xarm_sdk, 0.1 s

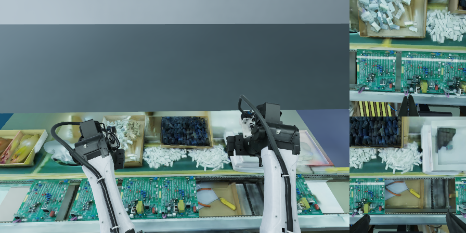R 275 -203 397, 47 2 -88, -1 -100 -2, 92. L 257 257 344, 40 2 -92, 5 -100 0, 0. Camera -92 49 947, 69 -2 -72, -3 -100 1
right.set_servo_cartesian([274.6, -203.2, 396.9, -178.5, -28.0, -1.0])
right.set_gripper_position(850)
left.set_servo_cartesian([257.3, 256.5, 343.6, -179.8, -23.4, 2.8])
left.set_gripper_position(0)

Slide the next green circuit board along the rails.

left.set_servo_cartesian([247.7, 274.6, 325.6, -179.8, -23.6, 0.5])
